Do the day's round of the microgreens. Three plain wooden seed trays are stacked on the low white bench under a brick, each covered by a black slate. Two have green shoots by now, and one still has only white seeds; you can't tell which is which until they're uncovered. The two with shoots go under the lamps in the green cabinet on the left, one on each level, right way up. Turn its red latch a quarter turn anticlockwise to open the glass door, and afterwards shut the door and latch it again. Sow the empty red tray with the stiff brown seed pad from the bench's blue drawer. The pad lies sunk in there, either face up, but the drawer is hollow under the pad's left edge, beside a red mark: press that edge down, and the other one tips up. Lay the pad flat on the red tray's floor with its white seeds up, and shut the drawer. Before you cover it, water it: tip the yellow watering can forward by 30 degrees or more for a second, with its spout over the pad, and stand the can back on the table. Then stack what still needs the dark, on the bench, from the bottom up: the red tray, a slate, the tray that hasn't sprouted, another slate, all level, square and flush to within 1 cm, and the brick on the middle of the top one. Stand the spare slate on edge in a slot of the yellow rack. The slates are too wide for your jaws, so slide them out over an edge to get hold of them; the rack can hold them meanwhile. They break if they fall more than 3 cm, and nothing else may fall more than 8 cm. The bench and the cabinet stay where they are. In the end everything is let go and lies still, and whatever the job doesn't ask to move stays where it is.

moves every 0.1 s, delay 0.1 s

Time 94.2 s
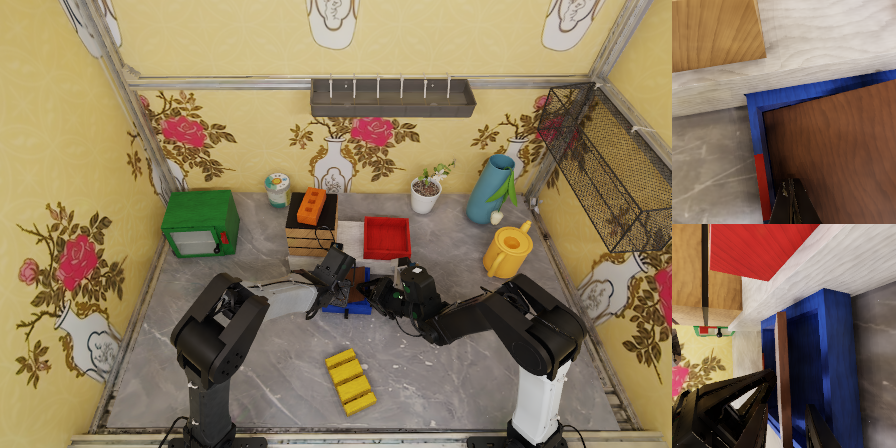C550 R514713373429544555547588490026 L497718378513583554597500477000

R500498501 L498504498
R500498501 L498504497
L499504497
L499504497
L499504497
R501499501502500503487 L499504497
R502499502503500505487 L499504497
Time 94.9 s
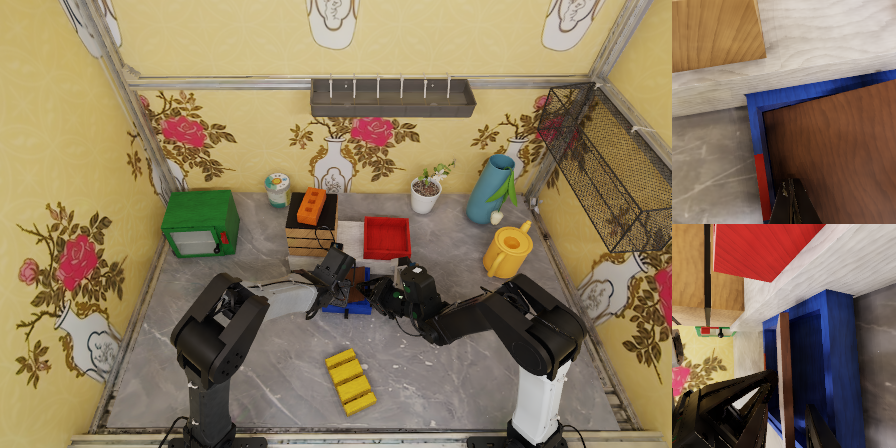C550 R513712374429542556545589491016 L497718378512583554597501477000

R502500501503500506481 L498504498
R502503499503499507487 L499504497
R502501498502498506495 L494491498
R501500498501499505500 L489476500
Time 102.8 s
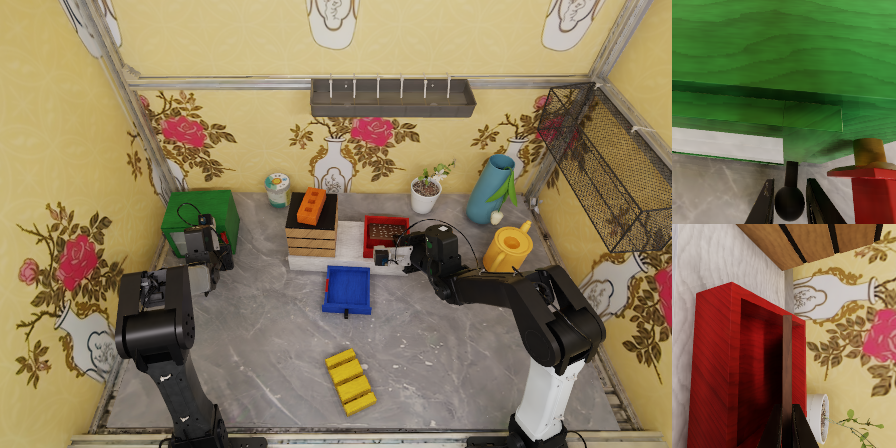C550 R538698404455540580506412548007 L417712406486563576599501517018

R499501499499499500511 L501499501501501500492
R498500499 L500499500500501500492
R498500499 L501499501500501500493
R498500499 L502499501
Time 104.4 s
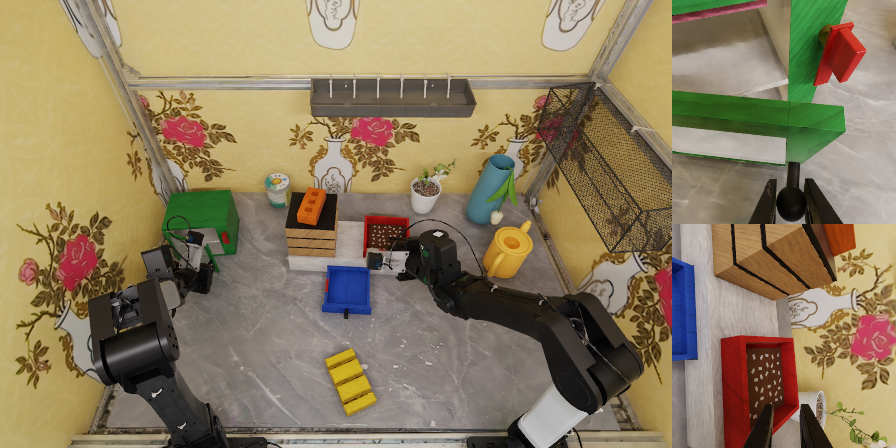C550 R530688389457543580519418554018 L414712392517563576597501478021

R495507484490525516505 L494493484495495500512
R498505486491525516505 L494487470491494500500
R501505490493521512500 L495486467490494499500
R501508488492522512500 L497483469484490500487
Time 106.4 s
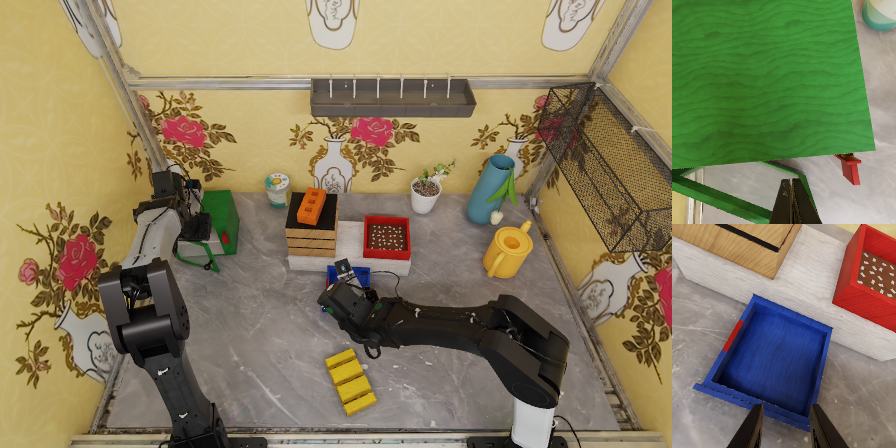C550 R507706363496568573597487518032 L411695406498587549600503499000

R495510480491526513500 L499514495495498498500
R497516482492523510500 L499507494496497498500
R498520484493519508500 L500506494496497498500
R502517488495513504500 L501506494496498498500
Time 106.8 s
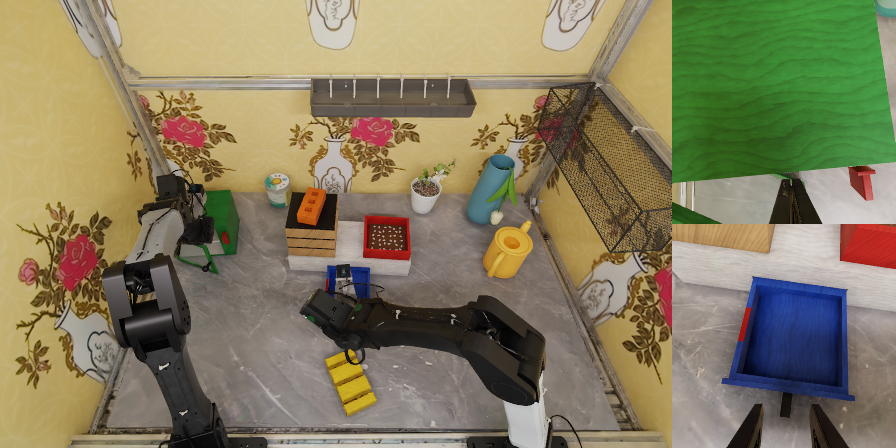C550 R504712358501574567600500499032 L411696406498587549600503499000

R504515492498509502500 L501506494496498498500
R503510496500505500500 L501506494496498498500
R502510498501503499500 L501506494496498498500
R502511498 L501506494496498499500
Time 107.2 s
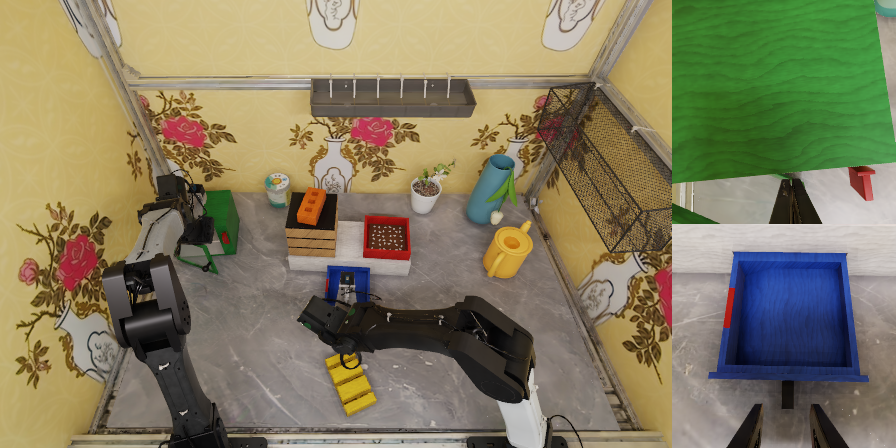C550 R504715357503575566600502493032 L411697406498588548600503499000

R503512498 L501506494497498499500
R503511497 L501505494497498499500
R503511497 L500505494497498499500
R503511497 L500505495
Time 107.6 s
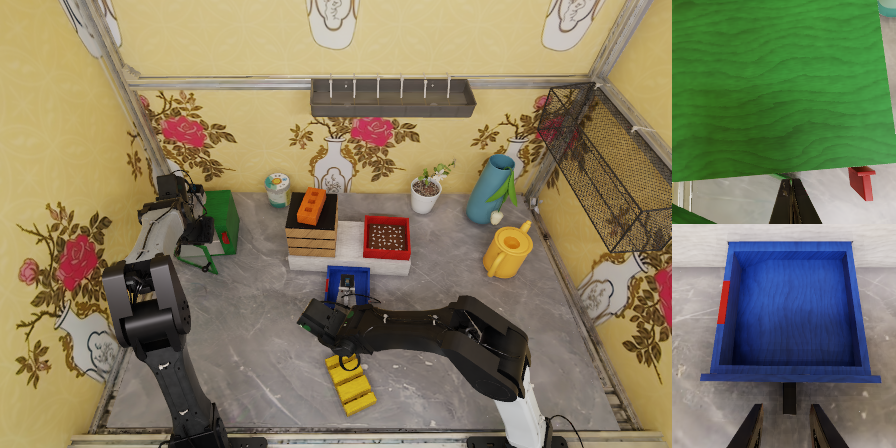C550 R504718358503576565600503492032 L412697405498588547600502500000

R504509497 L500504496
R504506497501500497500 L500503498
R503503497 L499503499
R503502497501500497500 L499502499
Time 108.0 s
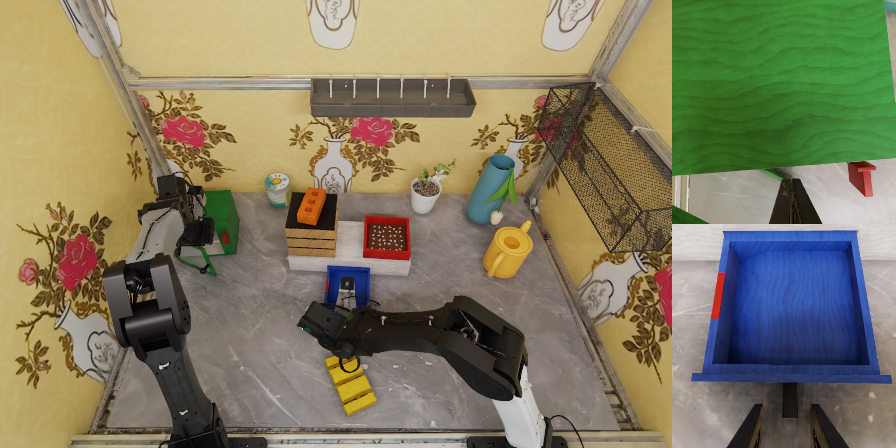C550 R504720357503575566600503492032 L412698405499589546600501501000

R504502497501500497500 L499502499
R504502497501500497500
R504502498501500497500
R504501499501501497500
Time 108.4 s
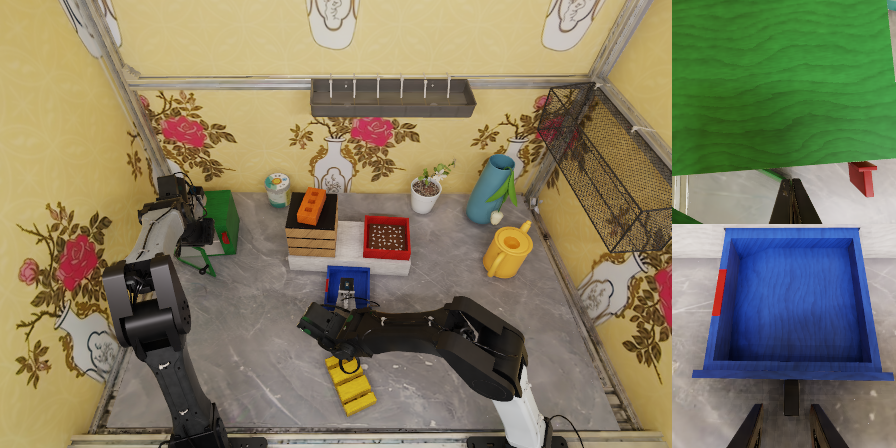C550 R504721357503576565600503493032 L412698405499589546600501501000

R504500501
R504500501
R503498501
R501497501
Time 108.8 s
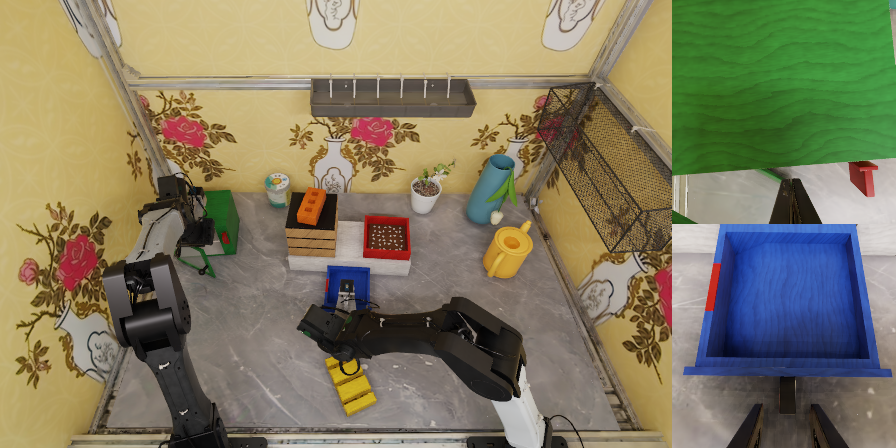C550 R505721356505575566600500492032 L412698404499589545600501501000

R500498501
R499498501
R498498501
R498498501
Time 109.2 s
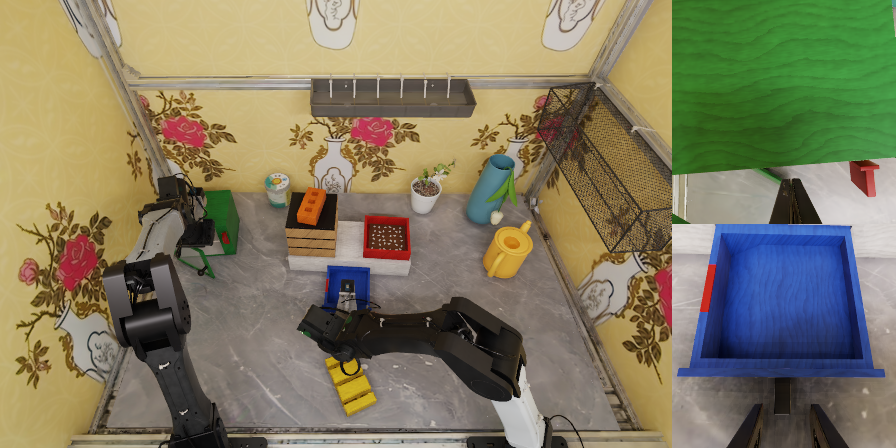C550 R505721357505575566600500492032 L412698404499589545600501501000

R498498501
R498498501
R498498501
R498498501
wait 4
R500497510501500501500 L493495488500498500500
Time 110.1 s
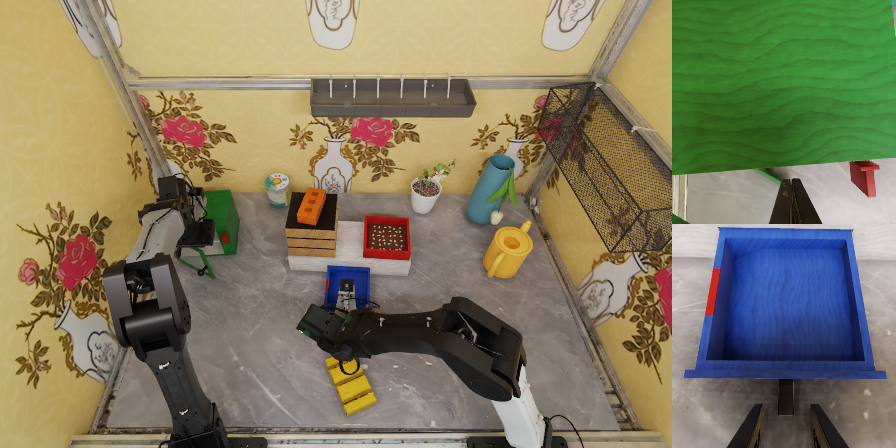C550 R505721357505575566600500492032 L412698404499589545600501501000

R500494521503500501500 L486492475500496500500
R499493526503500502500 L483489469500494500500
R500493537509500501500 L477483465501492501500
R501493543514500500500 L476481466502492501500
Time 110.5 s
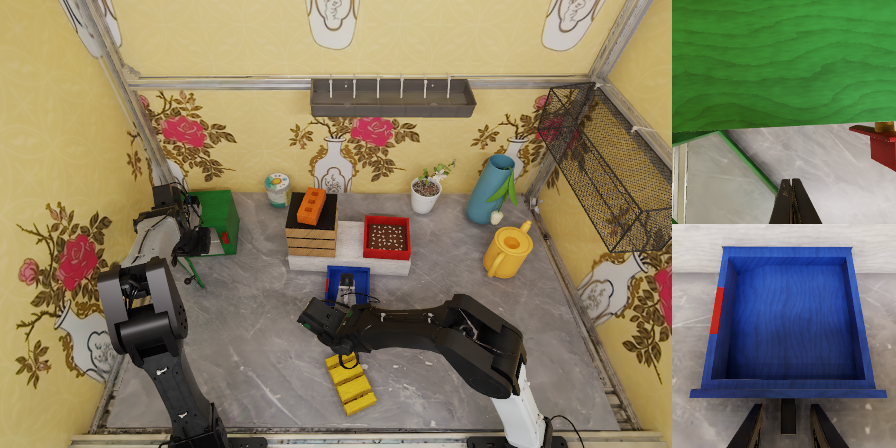C550 R505719362505573568600502491032 L408700396497590543600500506000

R500495535513499500500 L482484475502494501500
R501495539515500500500 L477486477502493501500
R502494543516500500500 L473488476501491501500
R502495535514501500500 L478489480501493501500
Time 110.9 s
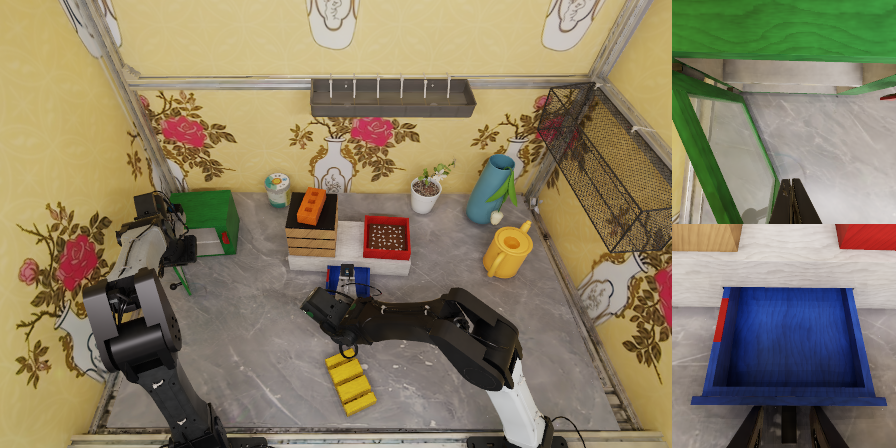C550 R505719373505565576600501492032 L400699387493591541599501515000

R502494539515501501500 L472488480501492501500
R502493541516501501500 L470487482502491501500
R502492536514501501500 L475488484502493500500
R502492534512501501500 L474490488501493500500
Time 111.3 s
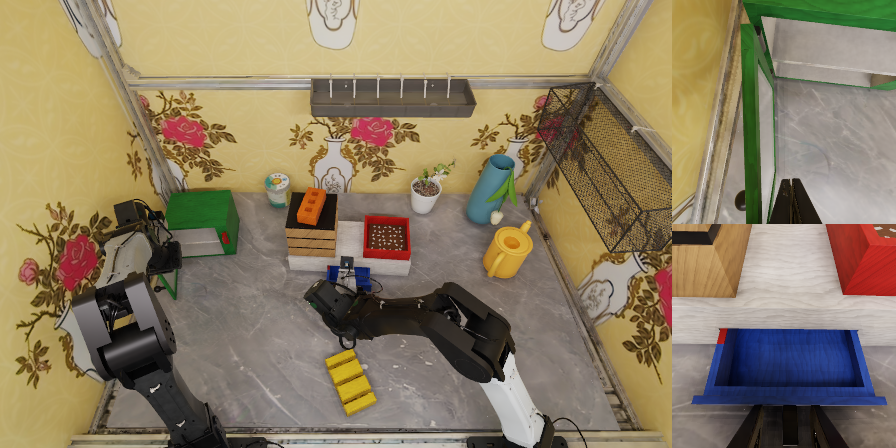C550 R506719382506556583600501492032 L390700383489591540597501524000

R502492530511500501500 L477491493501494500500
R502492529510501501500 L477493496501495500500
R502492528510501502500 L476494499501495500500
R501492522508501502500 L483495501501496500500
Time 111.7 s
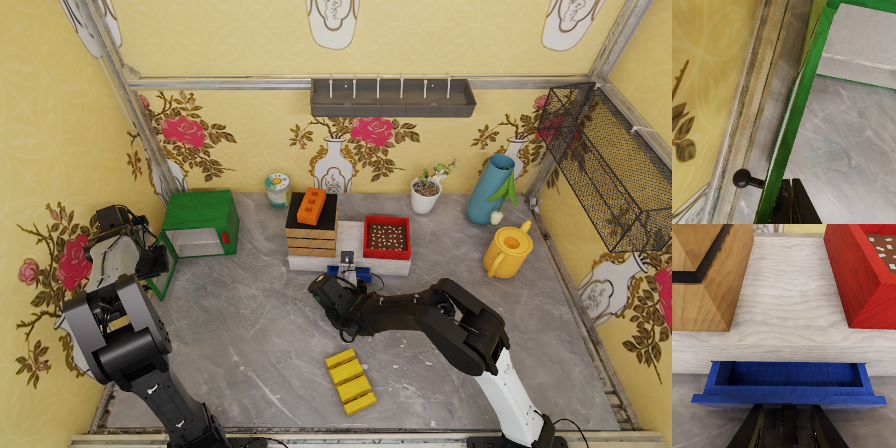C550 R507719387506551586600500493032 L385699381487591540596501529000

R502494520505501502500 L492495502
R502497518503501502500 L497493502501500500500
R503498518502501502500 L499493503
R503500517501501502500 L499493503
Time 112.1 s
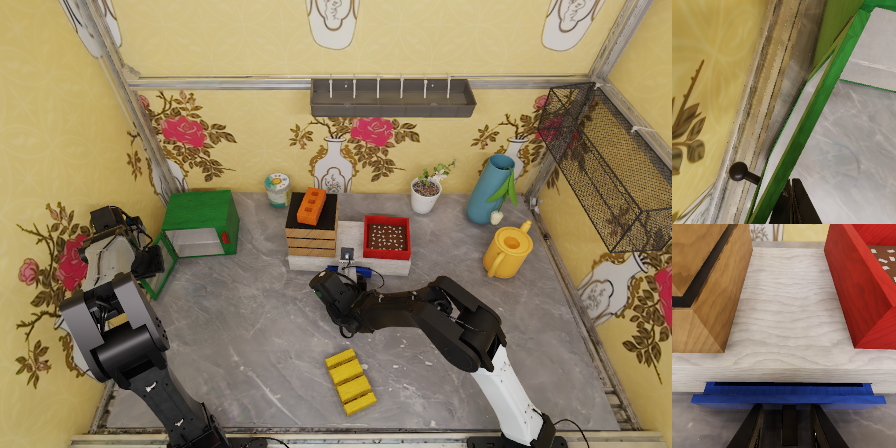C550 R507719391507550587600500492032 L383700381487591539595501530000

R503500514 L499493503
R502502509 L499493503
R502504504500499502500 L499493503
R502505503 L499493503
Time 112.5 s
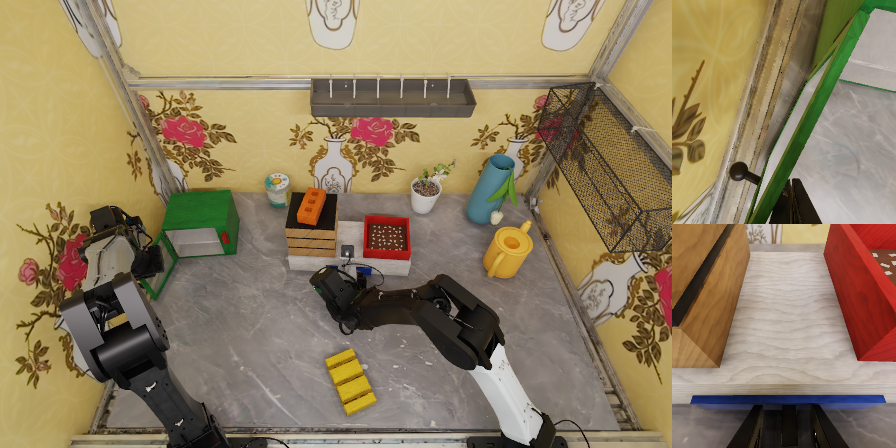C550 R507719392507549587600500491032 L383699381487591539595501530000

R502505503 L500495503
R502505503 L501498501
R502505503
R502505503
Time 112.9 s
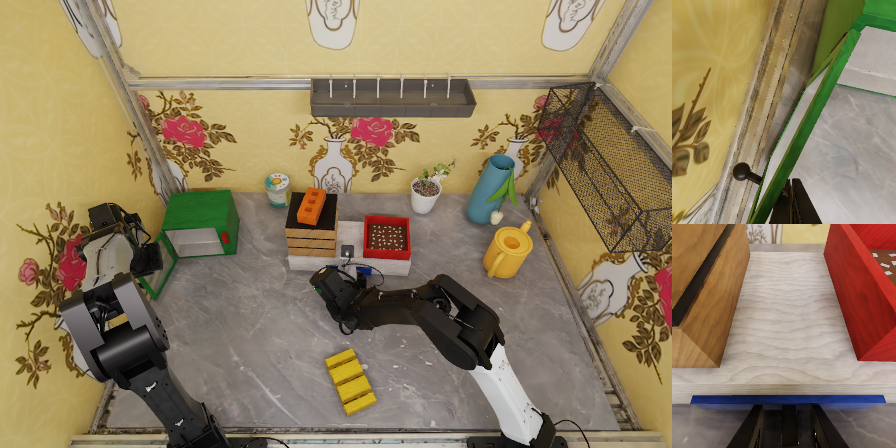C550 R507720392507549587600501492032 L383698382487591540595501530000

R502505503
R502504503
R502503503
R502503503
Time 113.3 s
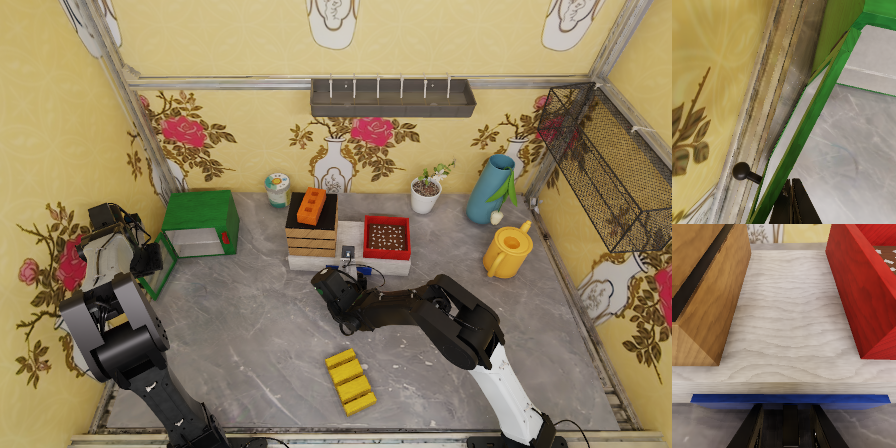C550 R507720392506549587600502492032 L383698382487591540595501530000

R502502502
R502502502
R502502502
R502501502
R502501502
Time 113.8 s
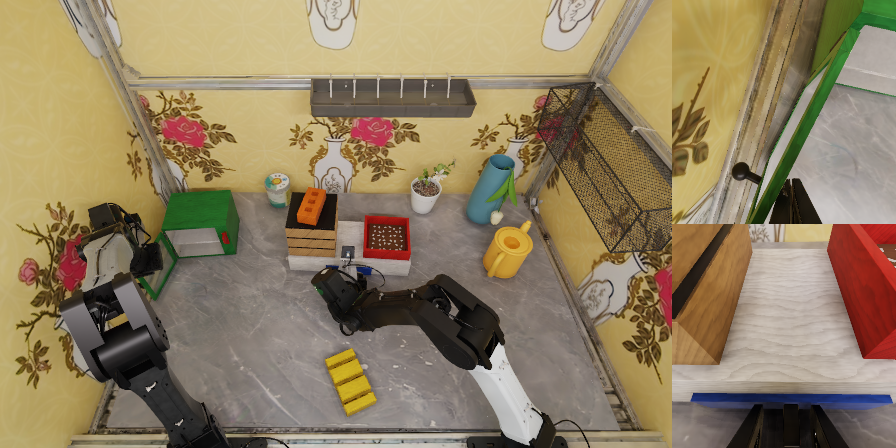C550 R507720392505549587600502493032 L383698382487591540595501530000

R502501502
R502501502
R502501502
R502501502
R502501502
R502488488 L510483500500501500500
R501474474 L519466500
R512469472500504500505 L530459502503503501514
R519458475502506501505 L537455504506504502508
R521454480504508502500 L537460501506503502505
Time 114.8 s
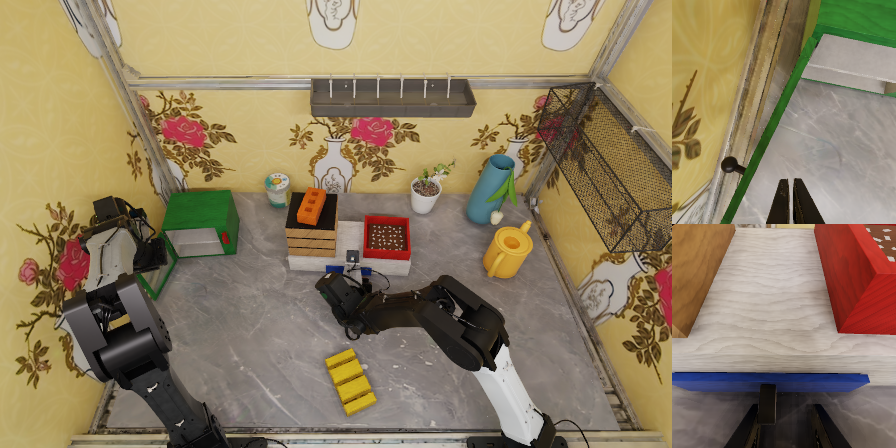C550 R511719386506552585600502492037 L392689384489590542597500525008

R533461484504511500500 L537469501506503501505
R544468488504514498500 L538479501505504501508
R548474490504514498500 L541483501505504501505
R534477491504510498500 L529487500504502501500
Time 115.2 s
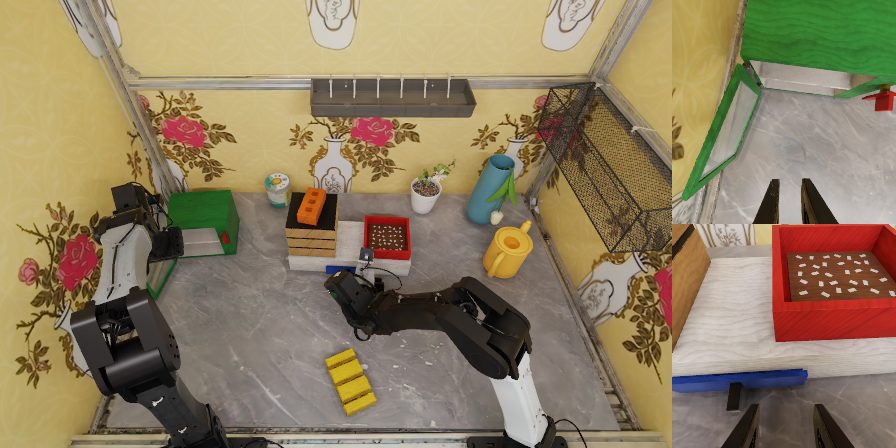C550 R522714384515551584598501482037 L404684385493588546598499518014

R531475490504510499500 L527483502506502501509
R532473490504510499500 L528482504508502501509
R540472489504511499500 L535480505509503502505
R531473491505509499500 L528481505508503502500
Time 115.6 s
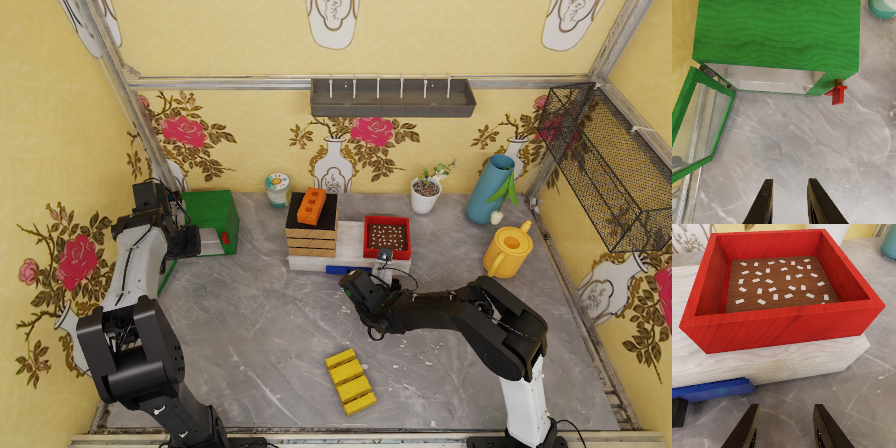C550 R533713383523551583596500473037 L415681385496587550599497513022

R532474492505510499506 L528479507508502502510
R533475491505510499506 L529480507508502502510
R540475489504511499500 L534479507509503502505
R530475490504509499500 L527481505509503501500
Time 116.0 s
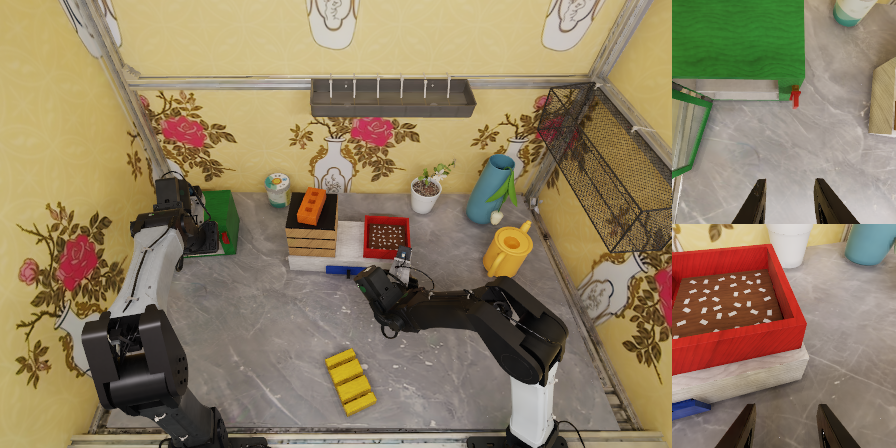C550 R544710382531550581593500464042 L427678388499584554600497506032

R531474491505509499500 L525480505509502501509
R533476490504509498500 L527480506509502501509
R540477488504510498500 L535478508510503501505
R530477491504509498500 L528480507509502501500
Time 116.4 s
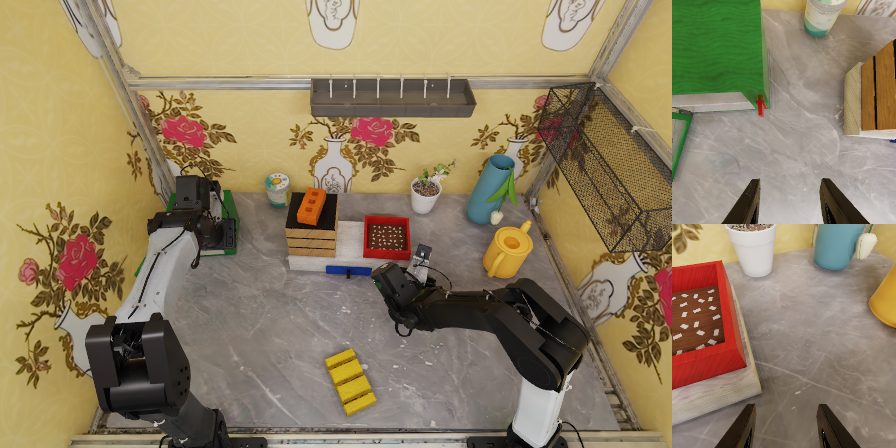C550 R558707382540549578589500455042 L440675389504581558600496498040

R530477491505509498500 L526478507510501501509
R532478490504509498500 L526476508510501501509
R539478488504510498500 L532473509511502501505
R531477491504509498500 L527474508510502501500
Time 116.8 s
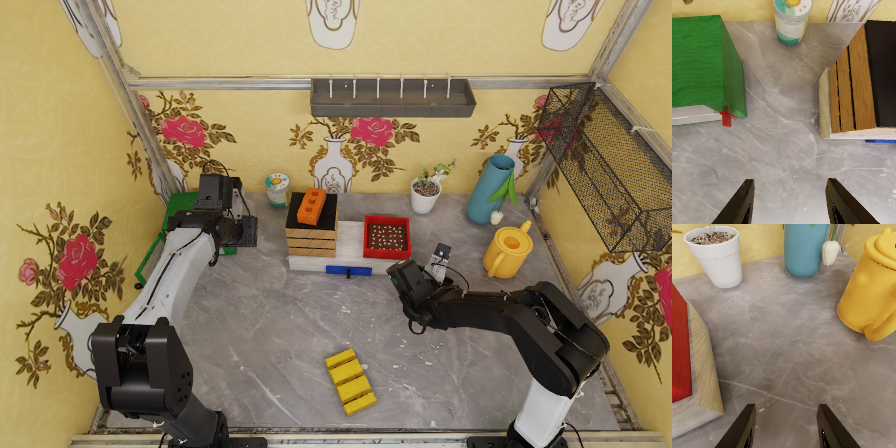C550 R569705380547548574584501446042 L450673390508579560600496492049

R529477491504508498506 L526470510512502501509
R531478491504509497506 L527468512513501501509
R539479489503510497500 L533467514513502500505
R530479491503508497500 L526471512512502500500
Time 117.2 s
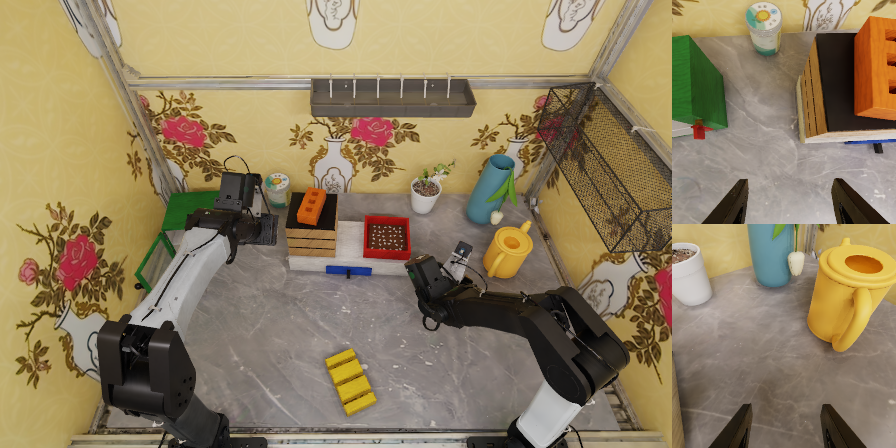C550 R578703380553547571580502439048 L459669391511576564599498487057

R528479491503507497500 L526473513511501500510
R528480492503507497500 L528477514510501500510
R534481492503508496500 L535475515511502500505
R526482494503506497500 L528479513510502500500
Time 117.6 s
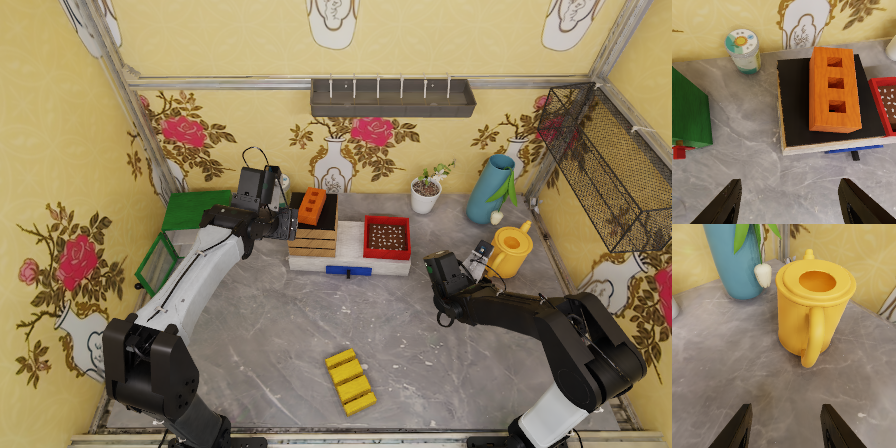C550 R590701378560546566573501432048 L470664393515571568598498481067

R518487502503503497500 L522490517510502500509
R513491508503500498500 L518499521510501500509
R512494511503499498500 L519504523510502500505
R508498509 L516504518508502500500
